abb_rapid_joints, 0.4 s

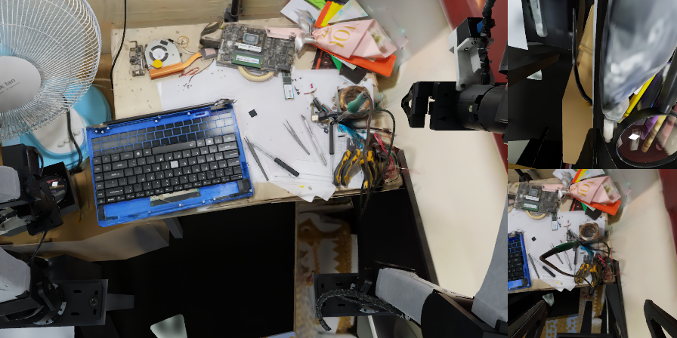R joints -12 76 98 -83 -7 -11, 275 -346 322, 49 2 -87, 2 -100 -2, 93. L joints 12 109 25 -5 -7 -101, 193 372 -97, 1 13 -99, 92 39 6, 2. Camera -5 -8 875, 30 -9 -95, -3 -100 9
T_ROB_R: MoveAbsJ [-11.8,76.1,98.0,-83.5,-7.1,-10.8], vmax, fine, tool0;
T_ROB_R: g_MoveTo 93.2;
T_ROB_L: MoveAbsJ [12.0,108.8,25.4,-4.7,-7.1,-100.8], vmax, fine, tool0;
T_ROB_L: g_MoveTo 2.2;

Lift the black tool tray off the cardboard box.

T_ROB_L: MoveAbsJ [12.2,89.3,25.1,-26.3,-7.0,-92.1], vmax, fine, tool0;
T_ROB_L: g_MoveTo 0.0;
